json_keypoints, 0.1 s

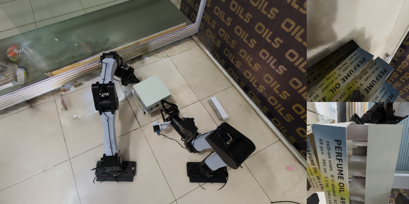R 285 -4 146, 80 60 -4, 3 2 100, 94. L 476 135 95, -1 -76 -65, 38 -61 69, 0. Camera -112 46 927, 48 0 -88, 1 -100 1
{"right": {"points": [189.5, -75.7, 150.3, 283.6, -4.9, 88.7, 287.0, -2.2, 202.7]}, "left": {"points": [477.8, 225.8, 173.8, 480.1, 129.0, 102.2, 472.4, 141.1, 88.3]}}

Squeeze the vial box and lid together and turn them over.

{"right": {"points": [189.6, -75.5, 150.2, 283.7, -4.6, 88.7, 286.9, -2.0, 203.2]}, "left": {"points": [479.2, 225.9, 171.4, 481.2, 128.9, 100.2, 473.3, 141.2, 86.0]}}
